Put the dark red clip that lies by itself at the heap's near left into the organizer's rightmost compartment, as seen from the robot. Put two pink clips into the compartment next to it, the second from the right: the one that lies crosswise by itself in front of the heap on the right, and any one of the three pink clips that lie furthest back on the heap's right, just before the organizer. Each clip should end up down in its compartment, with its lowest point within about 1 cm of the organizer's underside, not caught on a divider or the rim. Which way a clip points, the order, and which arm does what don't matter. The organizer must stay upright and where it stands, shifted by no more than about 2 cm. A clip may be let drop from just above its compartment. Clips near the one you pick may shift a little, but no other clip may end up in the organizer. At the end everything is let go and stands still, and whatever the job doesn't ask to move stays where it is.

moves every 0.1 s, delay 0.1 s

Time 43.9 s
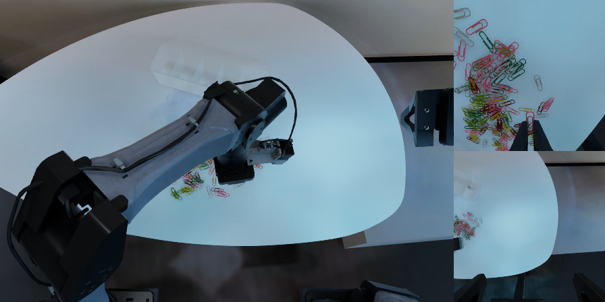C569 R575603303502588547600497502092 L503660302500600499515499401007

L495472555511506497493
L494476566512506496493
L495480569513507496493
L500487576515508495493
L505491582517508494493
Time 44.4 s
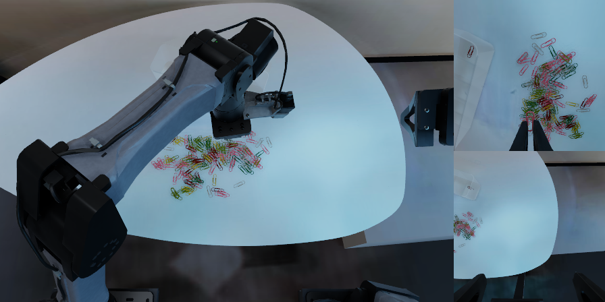C569 R575603303502588547600497502092 L503647324509598516512515402007

L505498580517508494493
L505502577516507494493
L505504570515506494493
L506503567516506494493
L507509558513505494493
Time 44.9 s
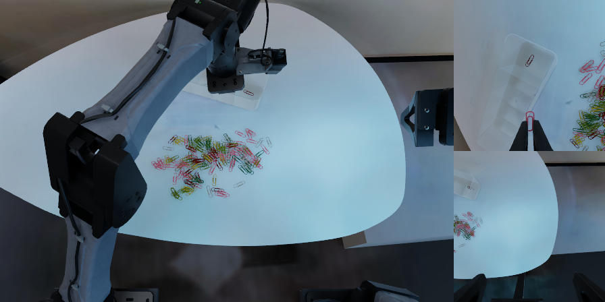C569 R575603303502588547600497502092 L502646350514594530508529405007

L507514552511504495493
L507522538506503497493
L506528526502503498493
L503523511499502499493
L500516502498502499493
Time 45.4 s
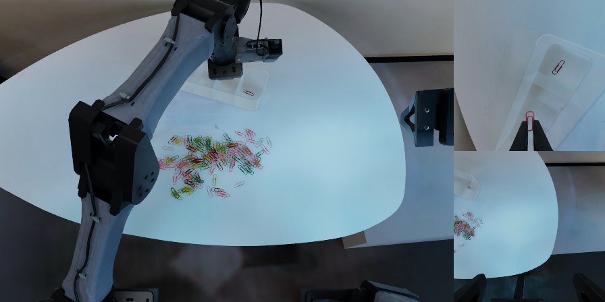C569 R575603303502588547600497502092 L503653361515593534506534406007

L501508503
L501507503
L501505504
L501505504
L501505504
L501505504
L501504504
L502504504
L501504504
L501504504
L502504504
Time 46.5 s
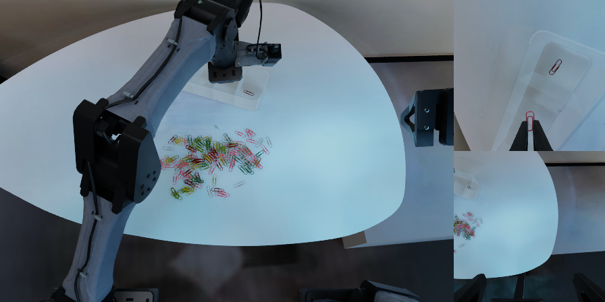C569 R575603303502588547600497502092 L502655361514593533506532405007

L502503505501502497493
L502502505501502497493
L502508505500502498493
L502513505499502498493
L502513505499502498514
L502513505499502498512
L502513505499502498509
L502513505
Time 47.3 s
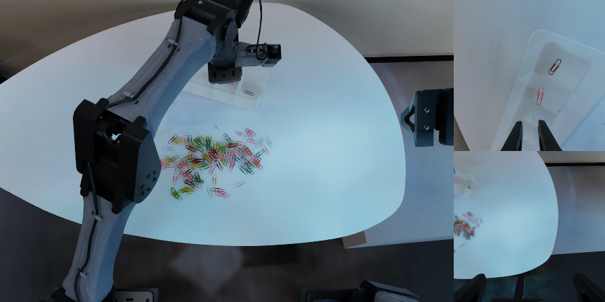C569 R575603303502588547600497502092 L502655360514594532506532405018

L501511505
L501507505
L501502504
L502500503
L499484490497505503500
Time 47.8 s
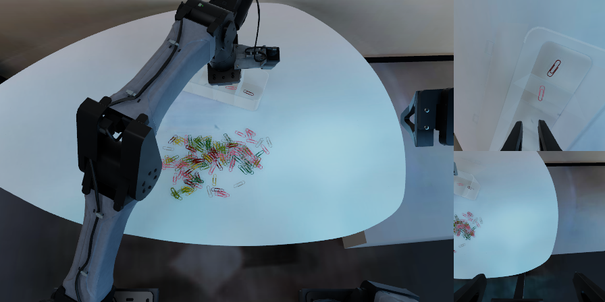C569 R575603303502588547600497502092 L502658361515594530505530405018

L496468477493510507500
L502455456494518509500
L507451434493525510500
L511472416490530512500
L520476413492533511500
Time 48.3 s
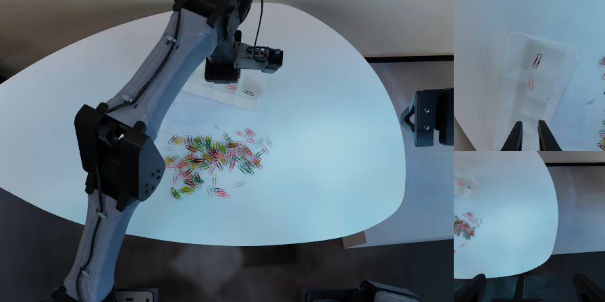C569 R575603303502588547600497502092 L503651352512597523488524404018

L520505434493531509500
L517533458493527508500
L507550480494518507500
L502554492495512505500
L500543497496506504500
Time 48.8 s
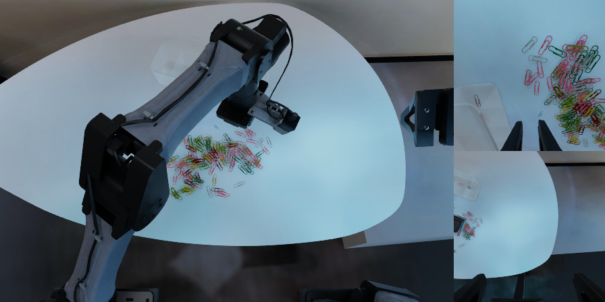C569 R575603303502588547600497502092 L509660330504600506454507411018

L500529498496503503500
L501512499
L501503498
L501499499
L501498499
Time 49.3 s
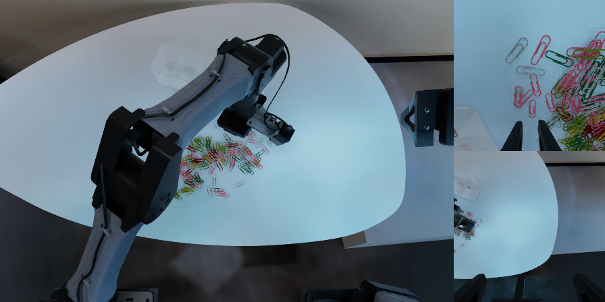C569 R575603303502588547600497502092 L509670330501600502451502413018

L501498498
L500498498
L500498498
L500498498
L500498498
L500498498
L500498498
L500498498
L500498498
L500504497499500501500
L499509496497500502500
L498513496497500502500
L498515495496500503500
L498515495496500503500
L498514495496500502500
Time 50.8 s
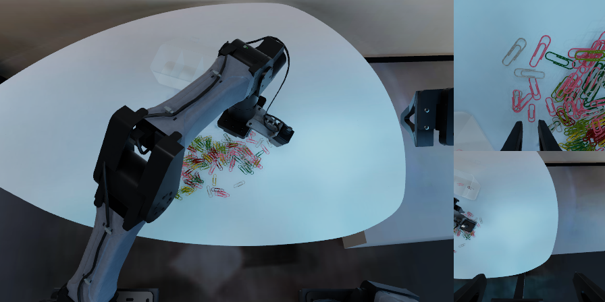C569 R575603303502588547600497502092 L508672330500600500451500413018

L498513496497500502500
L498512496497500502500
L498513495497500502500
L498515495496500503500
L497516495496500503500
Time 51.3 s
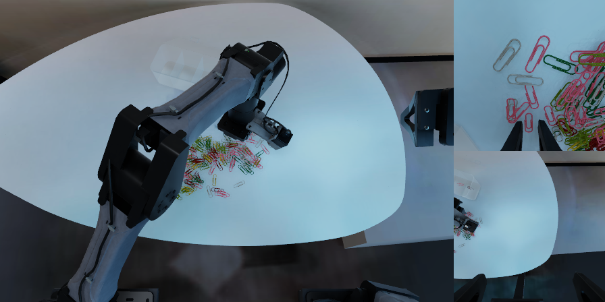C569 R575603303502588547600497502092 L508675329499600498451498413018

L497518494496500503500
L496521493495500504500
L496523493495500504500
L496523493495500504500
L496523493495500504500
L497519494496500503481
L497514495497500502481
L499510498498500501493
L500506499499500500493
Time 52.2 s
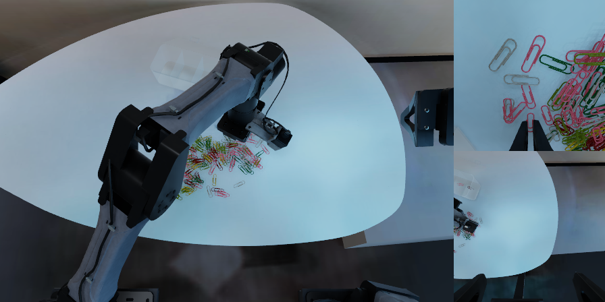C569 R575603303502588547600497502092 L508675328498600497451497413007

L500483498501500499493
L500460496503500498493
L498449493
L497439491502500498493
L498435494503499497493
L499439495504499497493
L498468495501500499493
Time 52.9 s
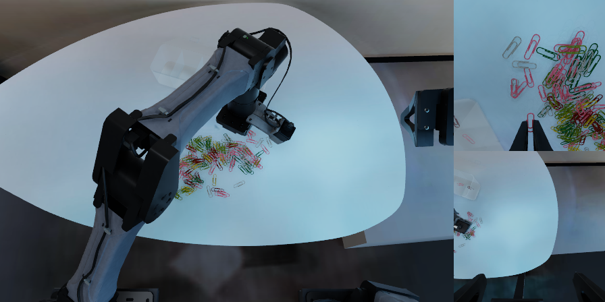C569 R575603303502588547600497502092 L508664329500600500451500413007

L496493495498500502493
L496500495
L497499495
L497499495
L497499496
L497499496
L497499495
L498499495
L498499495
L497499495
L497499496
L497499496
L497499495
L498499495
L499474506506500497493
L500450517514501492493
L499436535521501488493
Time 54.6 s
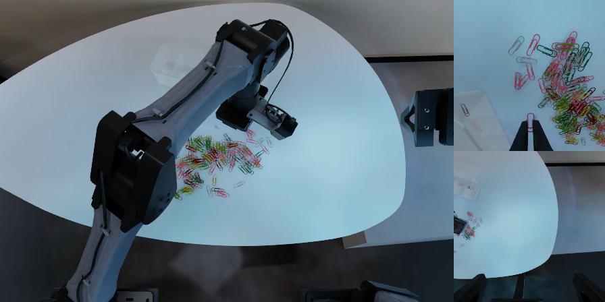C569 R575603303502588547600497502092 L508661329500600500450501413007

L496424552527500485493
L493443566527499486493
L490472570524498489493
L492490565521499491493
L496495562520499492493
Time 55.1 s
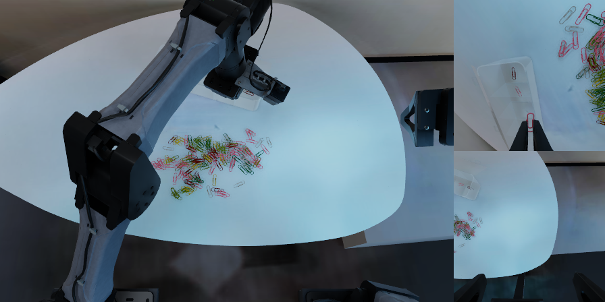C569 R575603303502588547600497502092 L505647346514596523453526416007

L499506553516499494493
L499516546512499496493
L500524532506499498493
L500527520502499500493
L499521506499499501493
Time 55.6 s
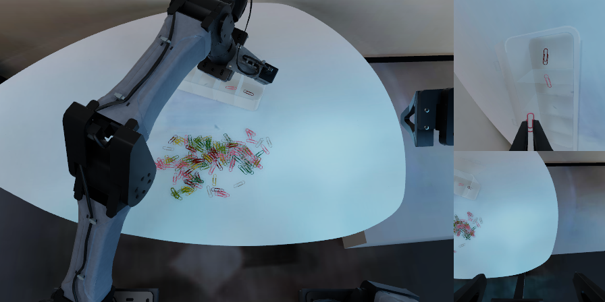C569 R575603303502588547600497502092 L503651361518592534456538419007

L497514497497499502493
L497507497
L498503499
L498503499
L498503499
L499503499
L498503499
L498503499
L498503499
L498503499
L498503499
L499502500
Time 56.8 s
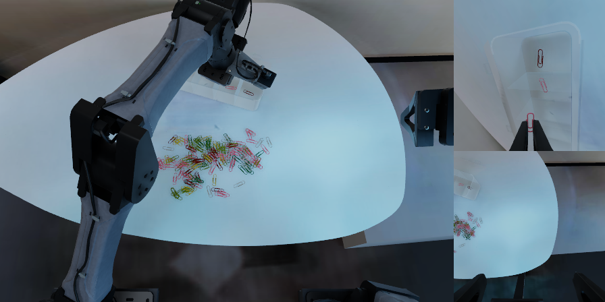C569 R575603303502588547600497502092 L502656360516593532455536418007

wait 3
L499505500499499501493
L499509500
L499509500499500501514
L499508500499499501512
L500506501499499501509
L500506501
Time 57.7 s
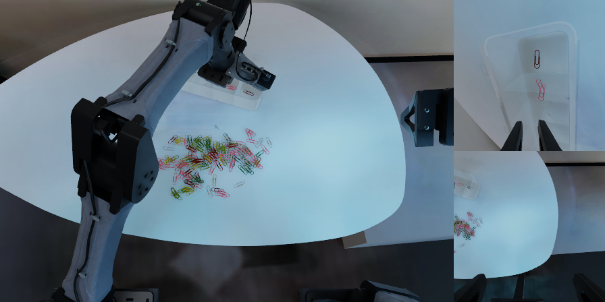C569 R575603303502588547600497502092 L502657360516594531455535418018

L500505501
L500502502
L500499503
L500498503
L497483497499500501500
L494468492498500501500
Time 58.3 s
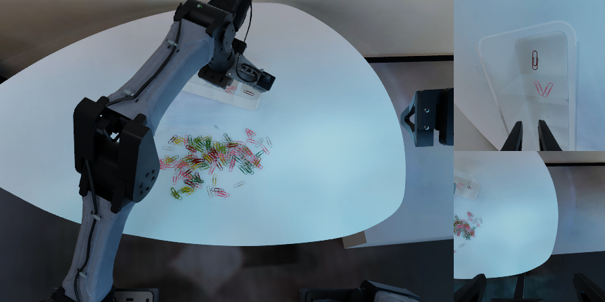C569 R575603303502588547600497502092 L502658360515594530455533417018

L490436485502500499523
L487414478506500497523
L482425466507500496538
L481430461510501495526
L480446458509501495530
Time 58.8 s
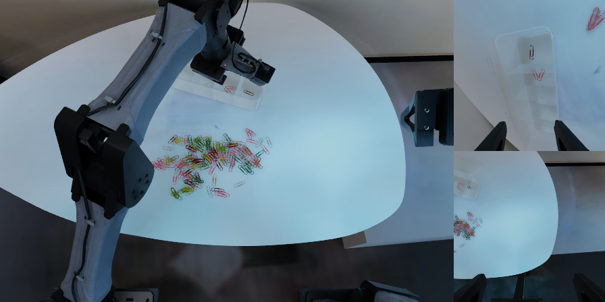C569 R575603303502588547600497502092 L498643352515595528455532417059

L485461467509501495517
L491476477508501496518
L493482482506501496510
L498490494505500497505
L501496503504500498500
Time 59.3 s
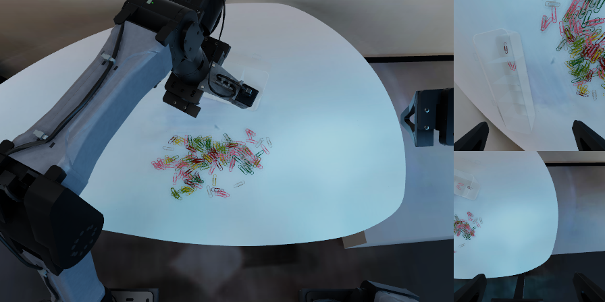C569 R575603303502588547600497502092 L490636337514595528455531417091

L504494506504500497500
L504493506504500497500
L504493505504500498500
L504493505504501498500
L504493505504500498500
L504493505504500498500
L504493505504500498500
L504493505504500498500
L504493505504500498500
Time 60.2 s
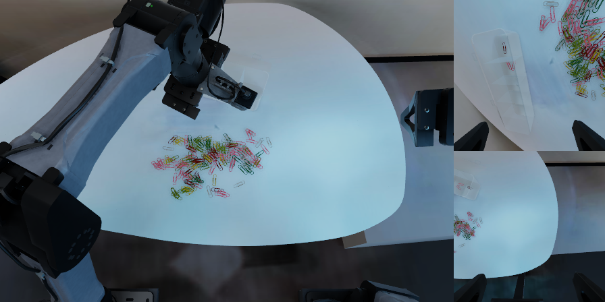C569 R575603303502588547600497502092 L490637337514595529455532417091

L503494504503500498500
L502494504503500498500
L502494503503500498500
L503494503503500498500
L503494502503500498500
L502494502
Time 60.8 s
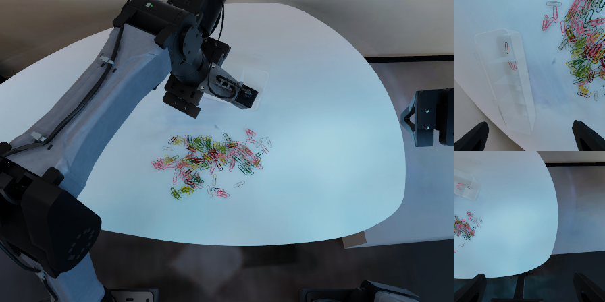C569 R575603303502588547600497502092 L490636338515594530455533417091

L502495502
L502494502
L502494502
L502493502
L502493502
L503494502
L503493502
L502493502
L502493502
L502493502
L502494502
L502494502
L502494501
L502494501
L502494501
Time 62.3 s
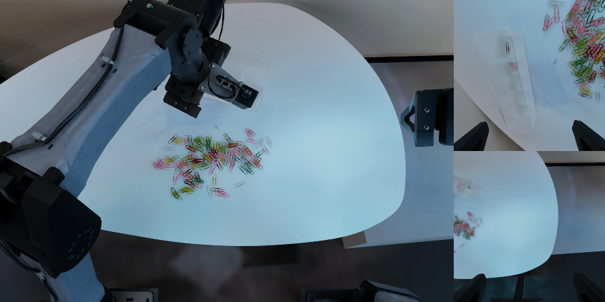C569 R575603303502588547600497502092 L490637338515594530455534417091

done
